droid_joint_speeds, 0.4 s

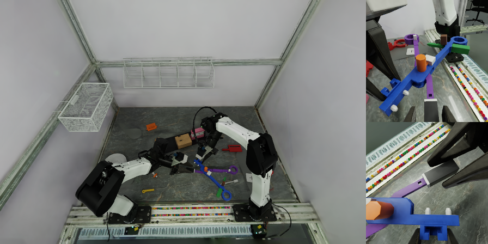R joints 31 115 96 -88 -39 -115, 225 -48 148, -52 43 -74, 64 76 -1, 26. L joints -32 84 34 13 67 38, 177 13 152, -22 -95 -24, -97 23 -2, 29. Camera -114 58 871, 64 -2 -77, -2 -100 1

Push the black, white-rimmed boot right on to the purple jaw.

[0.00, 0.00, 0.00, 0.00, 0.00, 0.00, 0.85, 0.01, 0.06, -0.09, 0.16, 0.02, -0.09, 0.68]
